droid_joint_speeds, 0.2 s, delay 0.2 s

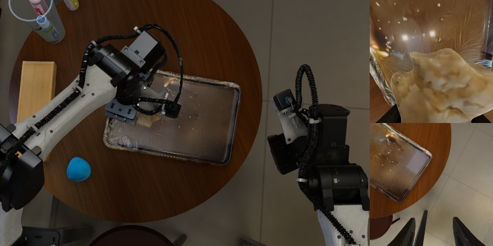R joints 6 66 58 -55 -11 -20, 269 -251 179, 43 23 -87, 48 -88 0, 48. L joints -35 123 102 -69 3 70, 334 68 70, -3 -4 -100, -96 27 2, 69. Camera 103 -68 1091, 19 2 -98, 8 -100 0

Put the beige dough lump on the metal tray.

[0.00, 0.00, 0.00, 0.00, 0.00, 0.00, 0.47, 0.00, 0.06, -0.23, 0.28, 0.00, 0.01, 0.33]
